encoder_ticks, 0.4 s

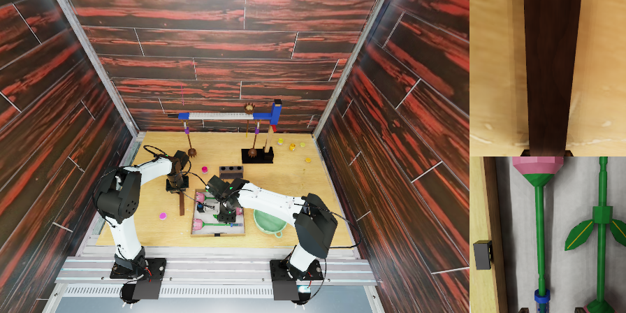R joints 55 95 71 -54 -5 -35, 179 -16 98, 2 21 -98, 100 2 3, 28. L joints -17 111 73 -51 0 -28, 332 203 19, 1 0 -100, 20 -98 0, 20. Camera -112 -47 859, 63 -2 -78, 0 -100 2
2677,3133,2853,1433,1988,1646,28,1854,3315,2876,1470,2050,1724,20

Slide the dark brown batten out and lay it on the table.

2706,3194,2876,1453,1986,1671,28,1854,3314,2876,1469,2050,1724,40
